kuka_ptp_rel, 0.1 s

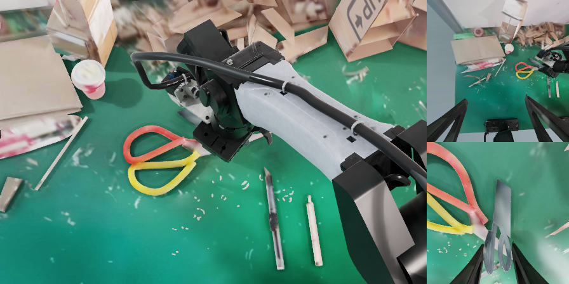R joints 29 118 86 -51 1 -20, 358 -27 37, 11 6 -99, 76 -65 4, 41. L joints 12 76 99 -85 7 10, 270 267 314, 49 -2 -87, -1 -100 1, 92. Camera 53 14 803, 36 -3 -93, -7 -100 0

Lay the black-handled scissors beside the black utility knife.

R: PTP_REL {A1 0.05, A2 -0.71, A3 0.71, A4 -1.71, A5 0.06, A6 0.05}
R: GRIP(31.4)
